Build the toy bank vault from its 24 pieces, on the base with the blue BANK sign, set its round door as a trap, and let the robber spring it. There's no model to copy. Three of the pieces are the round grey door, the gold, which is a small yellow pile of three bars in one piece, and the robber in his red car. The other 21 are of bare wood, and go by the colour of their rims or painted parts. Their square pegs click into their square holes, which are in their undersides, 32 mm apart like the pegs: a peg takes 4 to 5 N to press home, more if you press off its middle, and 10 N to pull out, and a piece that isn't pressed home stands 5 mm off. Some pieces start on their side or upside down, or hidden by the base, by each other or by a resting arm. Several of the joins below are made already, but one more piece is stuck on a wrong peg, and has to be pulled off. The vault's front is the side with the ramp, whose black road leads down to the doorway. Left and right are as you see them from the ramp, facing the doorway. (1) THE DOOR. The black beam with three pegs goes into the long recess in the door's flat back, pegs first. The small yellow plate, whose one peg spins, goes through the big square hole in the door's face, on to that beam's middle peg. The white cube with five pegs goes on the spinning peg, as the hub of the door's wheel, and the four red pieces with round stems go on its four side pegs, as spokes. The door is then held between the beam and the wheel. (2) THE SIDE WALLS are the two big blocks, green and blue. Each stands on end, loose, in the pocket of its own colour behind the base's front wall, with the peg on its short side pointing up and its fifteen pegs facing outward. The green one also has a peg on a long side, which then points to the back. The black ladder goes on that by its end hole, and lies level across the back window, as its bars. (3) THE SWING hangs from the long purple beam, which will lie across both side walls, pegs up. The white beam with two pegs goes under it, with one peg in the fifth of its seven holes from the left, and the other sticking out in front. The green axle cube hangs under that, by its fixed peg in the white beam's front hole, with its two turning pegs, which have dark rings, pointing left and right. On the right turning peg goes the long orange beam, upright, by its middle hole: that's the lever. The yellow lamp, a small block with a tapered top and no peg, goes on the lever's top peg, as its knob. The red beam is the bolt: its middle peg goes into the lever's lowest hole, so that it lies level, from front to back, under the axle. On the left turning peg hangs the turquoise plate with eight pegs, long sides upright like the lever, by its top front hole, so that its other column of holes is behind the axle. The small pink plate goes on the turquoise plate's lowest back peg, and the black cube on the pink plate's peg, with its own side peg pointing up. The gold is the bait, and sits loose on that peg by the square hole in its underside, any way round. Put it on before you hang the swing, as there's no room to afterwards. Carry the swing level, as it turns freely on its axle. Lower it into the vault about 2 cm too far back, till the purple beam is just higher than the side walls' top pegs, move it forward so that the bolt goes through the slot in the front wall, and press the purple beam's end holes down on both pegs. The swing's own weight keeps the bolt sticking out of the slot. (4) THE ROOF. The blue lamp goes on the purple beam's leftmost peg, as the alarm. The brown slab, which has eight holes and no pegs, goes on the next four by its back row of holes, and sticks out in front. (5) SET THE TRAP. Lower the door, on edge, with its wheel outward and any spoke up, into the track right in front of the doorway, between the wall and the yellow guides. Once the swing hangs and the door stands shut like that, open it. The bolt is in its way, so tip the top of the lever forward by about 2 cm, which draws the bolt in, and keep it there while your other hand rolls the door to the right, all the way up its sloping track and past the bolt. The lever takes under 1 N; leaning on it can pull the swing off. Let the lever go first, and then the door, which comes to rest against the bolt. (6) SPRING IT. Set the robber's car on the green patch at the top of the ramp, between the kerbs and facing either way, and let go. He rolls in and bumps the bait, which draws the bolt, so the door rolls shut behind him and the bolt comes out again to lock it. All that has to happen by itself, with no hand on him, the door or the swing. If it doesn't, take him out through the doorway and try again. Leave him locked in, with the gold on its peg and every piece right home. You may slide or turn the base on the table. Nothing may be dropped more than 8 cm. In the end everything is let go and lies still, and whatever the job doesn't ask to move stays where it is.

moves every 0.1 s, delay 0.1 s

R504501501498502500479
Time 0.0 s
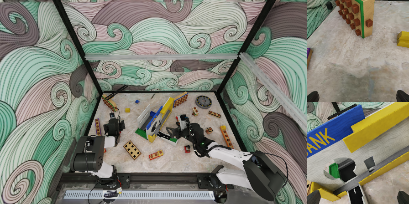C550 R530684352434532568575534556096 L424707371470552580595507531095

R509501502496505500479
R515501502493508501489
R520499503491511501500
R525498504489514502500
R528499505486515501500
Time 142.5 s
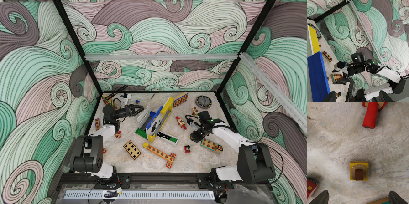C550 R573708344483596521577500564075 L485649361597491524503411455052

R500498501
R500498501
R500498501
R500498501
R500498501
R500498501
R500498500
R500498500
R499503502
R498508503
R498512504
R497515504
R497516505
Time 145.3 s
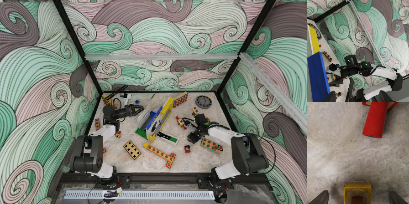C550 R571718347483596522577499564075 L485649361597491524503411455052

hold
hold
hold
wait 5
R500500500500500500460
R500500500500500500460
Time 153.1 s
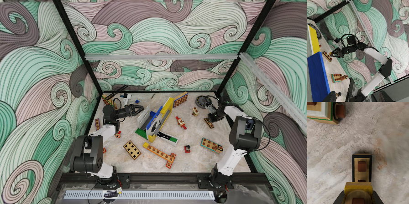C550 R610708377490596526594500534030 L485649361597491524503411455052

R504506499
R503505500
R502502502
R501500503
hold
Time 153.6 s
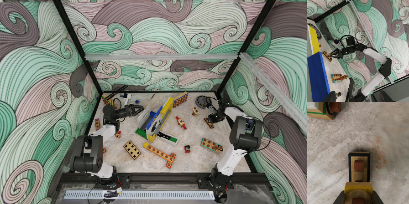C550 R611710376490596526594500534030 L485649361597491524503411455052

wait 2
R500502500
R500503501
R500503500
R500502500
hold
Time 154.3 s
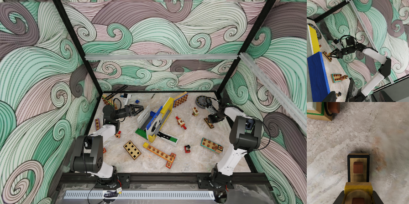C550 R612711377490596526594500534030 L485649361597491524503411455052

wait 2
R500502500
R500503500
R500504500
R500504500
R500504500
R500505501
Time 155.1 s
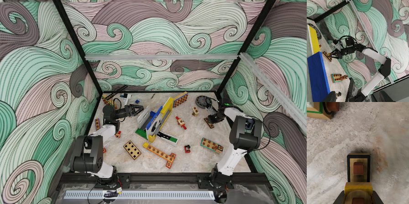C550 R612712376491596526594500534030 L485649361597491524503411455052

R500507498
R500509495498500500490
R499510493497500500490
R499512490495500500490
R499515488493500500490
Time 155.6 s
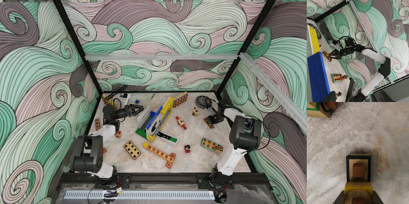C550 R611714376490596527594500534030 L485649361597491524503411455052

R498518485492501500490
R498520482490501500490
R498522480489501500490
R498522480489501500490
R498521480490501500490
R499516486493501500490
R499510491495501500490
R500505497498500500490
R501499502501500499490
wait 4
R500500501501500499524
R501500501501500499524
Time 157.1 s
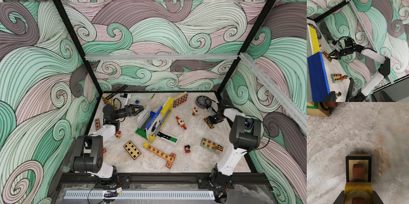C550 R611715376490596527594500534032 L485649361597491524503411455052

R501500501500500499522
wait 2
R501498500
R501498500
hold
R501498500
R501498500
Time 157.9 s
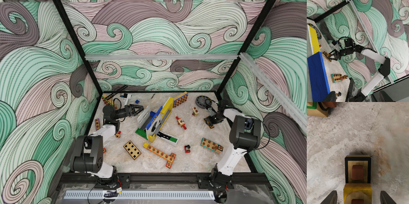C550 R612715376491596527594500534053 L485649361597491524503411455052

hold
hold
hold
R501492499
R502484498
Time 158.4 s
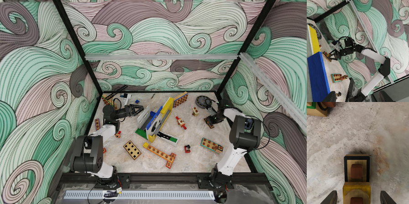C550 R612715376491596527594499534053 L485649361597491524503411455052

R502471497
R501461495
R504459506507503500540
R506459518512505500540
R506473532518508501524
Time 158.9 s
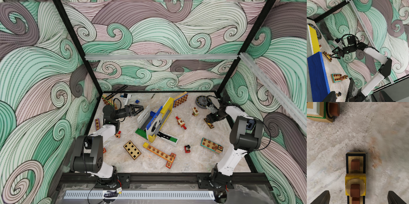C550 R613705378492595529594498533093 L485649361597491524503411455053

R505485542521509502500
R503491537519508502500
R502497539520508503500
R502503541521509504500
R502505545523509506500
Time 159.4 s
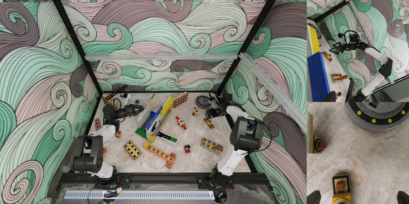C550 R616702389496589546597492524096 L485649361597491524503411455053

R501504548525509506500
R500498547526508507500
R499492546527507506500
R496488542527505506500
R495487538526505506500
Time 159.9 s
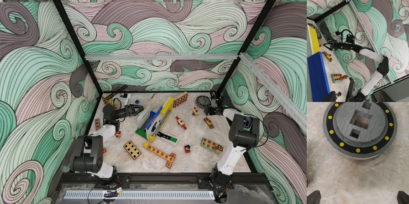C550 R618707402498576565599493511096 L485649361597491524503411455053

R494486534524504507500
R494486531523503506500
R494485528521502506500
R493486524520501505500
R493489523516500505500
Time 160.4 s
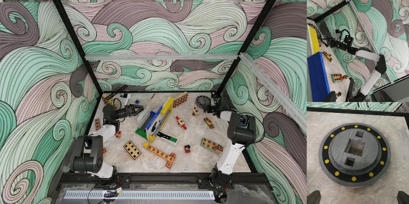C550 R618706412499560580600496504096 L485649361597491524503411455053

R493492521513500504500
R493493519511499503500
R493490516509499502500
R494486516509499501500
R495485517509499501500
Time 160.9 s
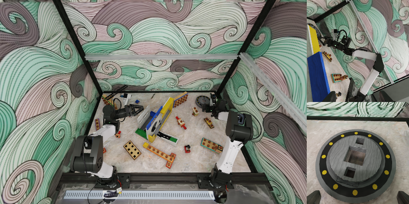C550 R617709416499555584600499502096 L485649361597491524503411455053

R495488517508499501500
R495492516507499501500
R495493514506499501500
R495490511506499501500
R496488509506499501500
